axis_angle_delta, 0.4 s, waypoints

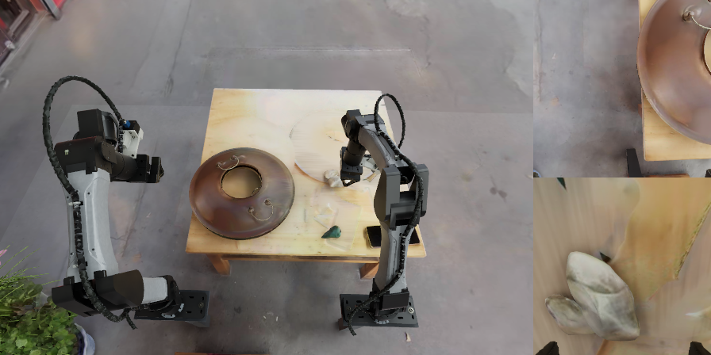R 415 -239 84, -4 2 -100, -99 10 4, 74. L 276 346 304, 43 -2 -90, -1 -100 1, 93. Camera -124 1 935, 52 3 -85, 3 -100 -2

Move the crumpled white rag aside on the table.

right position: 1.4 -0.3 1.2; rotation: -0.06 -0.97 -0.23 4.1; gripper: 7.4
